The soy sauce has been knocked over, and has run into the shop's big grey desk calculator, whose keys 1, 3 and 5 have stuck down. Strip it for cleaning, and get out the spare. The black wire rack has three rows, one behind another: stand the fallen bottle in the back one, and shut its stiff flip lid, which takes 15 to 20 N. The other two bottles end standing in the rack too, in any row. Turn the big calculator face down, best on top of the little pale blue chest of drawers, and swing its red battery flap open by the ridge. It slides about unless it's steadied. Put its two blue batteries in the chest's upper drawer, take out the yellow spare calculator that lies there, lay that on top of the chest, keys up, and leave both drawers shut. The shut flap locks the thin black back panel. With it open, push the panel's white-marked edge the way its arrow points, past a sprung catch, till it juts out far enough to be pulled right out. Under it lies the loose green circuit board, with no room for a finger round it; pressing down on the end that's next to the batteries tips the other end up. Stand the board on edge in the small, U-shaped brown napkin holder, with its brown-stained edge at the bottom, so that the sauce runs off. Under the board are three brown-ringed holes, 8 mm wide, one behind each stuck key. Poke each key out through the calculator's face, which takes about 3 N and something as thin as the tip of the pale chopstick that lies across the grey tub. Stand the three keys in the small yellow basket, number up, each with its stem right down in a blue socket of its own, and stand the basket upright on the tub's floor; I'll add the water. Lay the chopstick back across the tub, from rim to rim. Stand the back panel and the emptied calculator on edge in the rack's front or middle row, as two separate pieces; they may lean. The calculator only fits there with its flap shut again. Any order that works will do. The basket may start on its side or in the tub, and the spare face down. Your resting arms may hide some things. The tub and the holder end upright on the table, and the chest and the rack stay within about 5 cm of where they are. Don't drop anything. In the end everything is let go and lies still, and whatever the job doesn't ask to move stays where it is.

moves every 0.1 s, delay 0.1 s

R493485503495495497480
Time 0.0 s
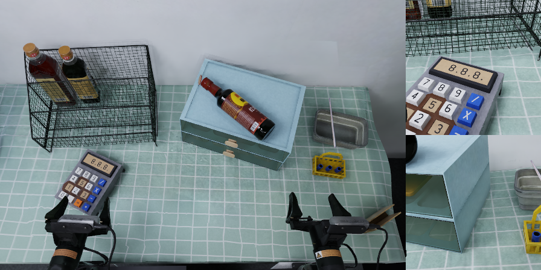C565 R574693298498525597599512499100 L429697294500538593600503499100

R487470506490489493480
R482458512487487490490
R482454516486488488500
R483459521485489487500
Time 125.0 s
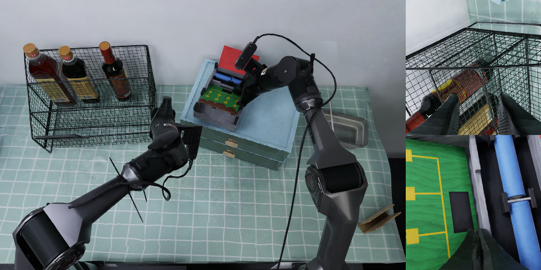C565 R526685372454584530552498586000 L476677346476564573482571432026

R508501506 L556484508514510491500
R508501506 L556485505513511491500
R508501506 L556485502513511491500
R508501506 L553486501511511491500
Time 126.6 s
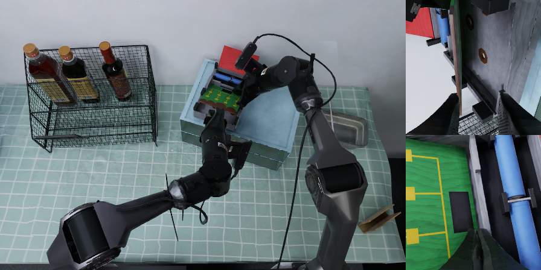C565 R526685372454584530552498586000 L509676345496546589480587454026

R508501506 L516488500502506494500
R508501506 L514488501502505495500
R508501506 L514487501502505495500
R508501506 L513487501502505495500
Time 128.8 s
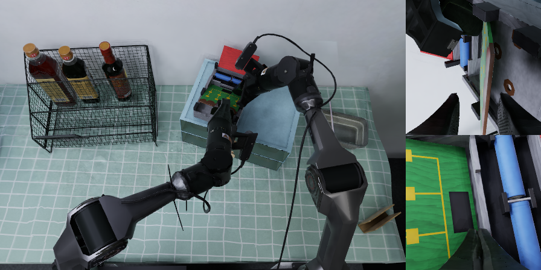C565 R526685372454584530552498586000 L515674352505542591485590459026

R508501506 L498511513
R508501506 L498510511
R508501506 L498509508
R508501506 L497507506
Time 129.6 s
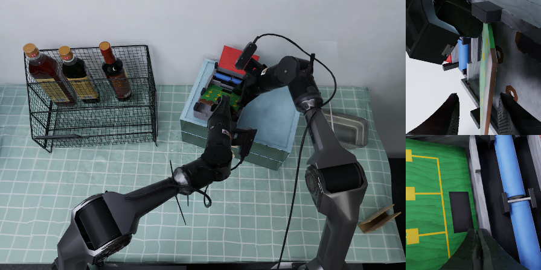C565 R526685372454584530552498586000 L515676355505542591484590459026

R508501506 L499504502
R508501506
R508501506
R508501506 L500500500500500500474
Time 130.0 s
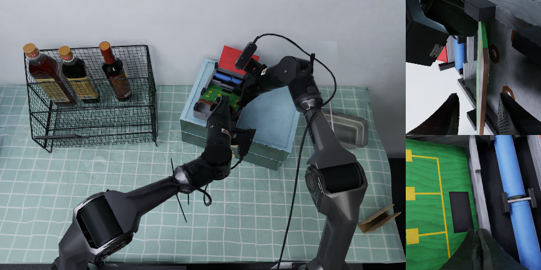C565 R526685372454584530552498586000 L515678356504543590483589458026

R508501506 L500500500500500500474
R508501506 L500500500500500500488
R508501505
R507501505
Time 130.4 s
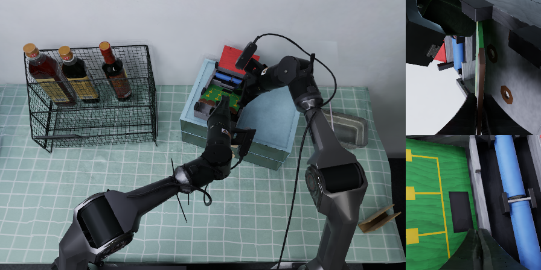C565 R526685372454584530552498585000 L515678356504543590483589458002

R507501505
R507501505
R507501505
R507501505
R507501505
R507501505
R507501505
R507501505
R507501505
R505487503501501500500
R502473500502501501500
R509461497503503503500
R515450494506505505500
R515447494508506507500
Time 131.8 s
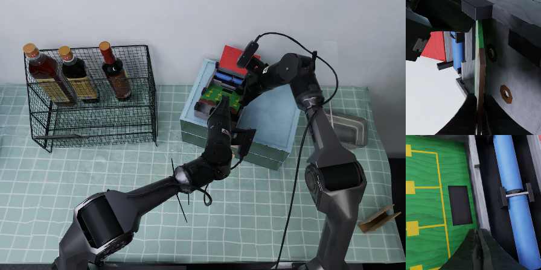C565 R529682371456585528553499585000 L515678356504543590483589458002

R503444486505508511500
R488445477501510514500
R481451476500509515500
R477452472498510516500 L500496496
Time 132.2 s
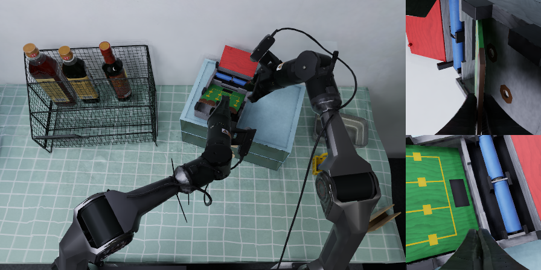C565 R532673368454582533561503579000 L515678356504543590483589458002

R474452469497510517500 L499493493
R475455472498509516500 L499492492
R475453468497509517500 L498483487
R474451463495510518500 L498477481
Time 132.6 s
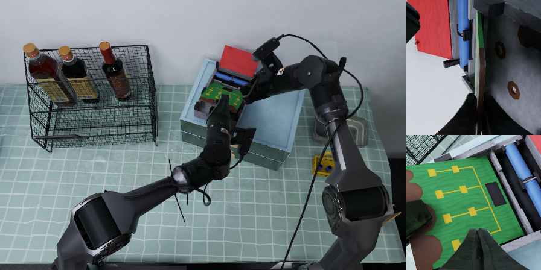C565 R528666359448579532569517571000 L514675355505542591484590459002

R475450460493511519500 L492471479499503499499
R475451458493511520500 L487466479498506496499
R480459466495508516500 L487474484498506496499
R482462465495508516500 L481484484498510494499
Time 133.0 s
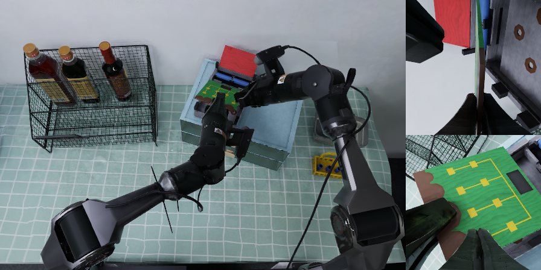C565 R522657348441575530574535558000 L512664350508542591486590460002

R482461462493509516500 L474492484498513491499
R484464467495507514500 L477497487498511492499
R484463467495507515500 L478496483499512490499
R485465464494507515500 L477496477499513488499
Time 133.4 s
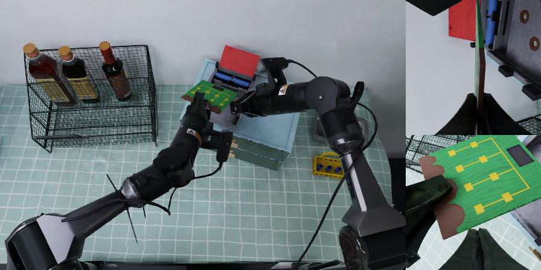C565 R519652339436572528574549546000 L503659345522541589490591460002

R487467466495506514500 L480498477499512489499
R487467465495506514500 L481498473500512489499
R488468464494506515500 L481499469501512488499
R488469465494506515500 L482500468501512489499
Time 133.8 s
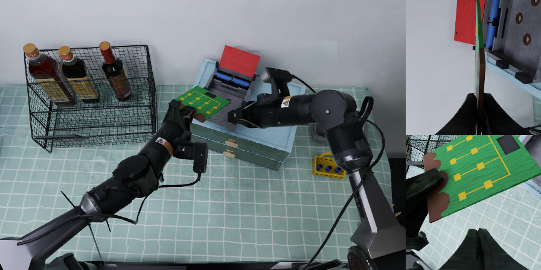C565 R517648329432568526573560533000 L495656338538536585497592462002

R489470465494506515500 L484501465501511488499
R490470465494507515500 L485502462502511487499
R490471467494507515500 L486503463502511487499
R491471463493507516500 L491504461503512486499
